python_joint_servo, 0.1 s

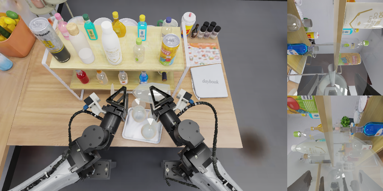R joints 38 41 32 9 6 90, 260 -53 321, 85 52 -1, -1 0 -100, 76. L joints -52 46 31 17 -31 -90, 259 43 328, 93 -35 3, -2 3 100, 56. Camera 46 -16 828, 38 -1 -93, 1 -100 2
right.servo_j([0.661, 0.717, 0.550, 0.155, 0.107, 1.576])
right.gripper.move(0.076)
left.servo_j([-0.899, 0.802, 0.549, 0.294, -0.537, -1.570])
left.gripper.move(0.056)

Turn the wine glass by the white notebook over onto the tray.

right.servo_j([0.660, 0.718, 0.554, 0.146, 0.106, 1.572])
right.gripper.move(0.069)
left.servo_j([-0.892, 0.808, 0.571, 0.222, -0.521, -1.577])
